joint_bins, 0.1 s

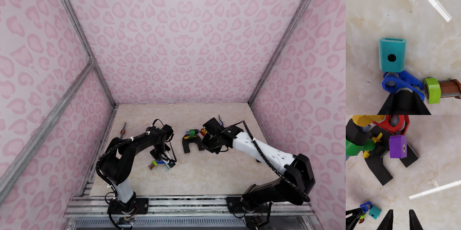R joints 37 83 66 -52 0 69, 262 -110 141, 28 22 -93, -49 -80 -34, 20. L joints -32 99 64 -57 2 107, 241 144 47, -6 0 -100, -65 76 3, 25. Camera -133 67 872, 66 0 -75, -1 -100 -1

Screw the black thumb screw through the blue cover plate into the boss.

128 128 128 128 128 128 53 128 129 127 129 127 128 116
